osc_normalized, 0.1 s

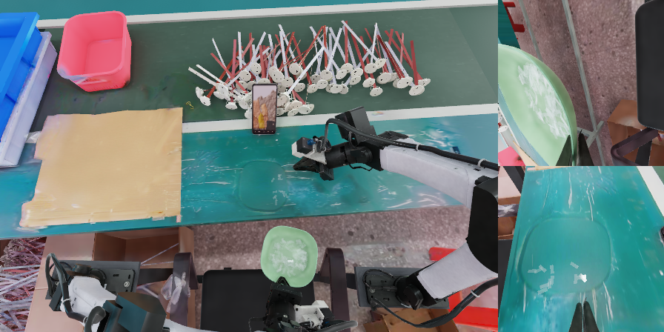R 312 -132 75, -1 76 -65, 100 -2 -4, 0. L 13 -84 34, 59 -12 -80, -78 18 -61, 4. Camera 48 0 730, 37 1 -93, 2 -100 0

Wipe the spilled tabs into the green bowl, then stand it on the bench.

[0.032, 0.055, -0.032, 0.049, 0.012, 0.035, 1.00, 0.001, 0.008, -0.054, 0.013, -0.002, 0.000, 1.00]
